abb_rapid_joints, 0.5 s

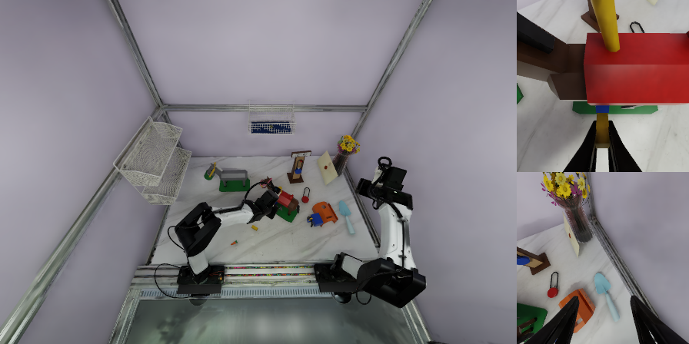R joints -26 65 67 -48 0 1, 291 -442 264, 63 -31 -71, -44 -90 0, 66. L joints -50 101 58 -7 -9 -11, 303 -23 82, 52 -39 -76, -60 -80 0, 14. Camera -125 63 892, 63 -2 -77, -1 -100 1
T_ROB_R: MoveAbsJ [-25.9,65.1,67.4,-47.6,-0.5,0.7], vmax, fine, tool0;
T_ROB_R: g_MoveTo 65.9;
T_ROB_L: MoveAbsJ [-50.2,101.1,58.5,-7.5,-9.4,-10.6], vmax, fine, tool0;
T_ROB_L: g_MoveTo 13.8;

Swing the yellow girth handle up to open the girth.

T_ROB_R: g_MoveTo 66.8;
T_ROB_L: MoveAbsJ [-50.2,101.3,60.0,-12.6,-8.8,-11.8], vmax, fine, tool0;
T_ROB_L: g_MoveTo 0.0;
